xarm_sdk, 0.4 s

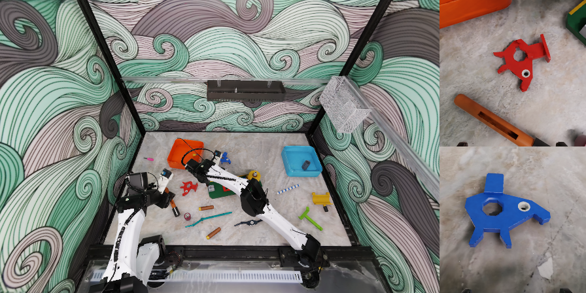R 427 59 40, 69 -40 -60, -46 -89 6, 61. L 228 286 137, 57 -28 -78, -47 -88 -2, 61. Camera -135 54 887, 65 0 -76, 1 -100 1
right.set_servo_cartesian([426.8, 58.7, 40.4, 174.3, -52.6, -22.9])
right.set_gripper_position(550)
left.set_servo_cartesian([227.9, 286.3, 137.3, -178.5, -39.0, -28.7])
left.set_gripper_position(552)

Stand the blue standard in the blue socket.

right.set_servo_cartesian([462.9, 60.4, 18.9, 180.9, -52.2, -27.5])
right.set_gripper_position(544)
left.set_servo_cartesian([227.9, 286.3, 137.3, -178.4, -39.0, -28.7])
left.set_gripper_position(544)
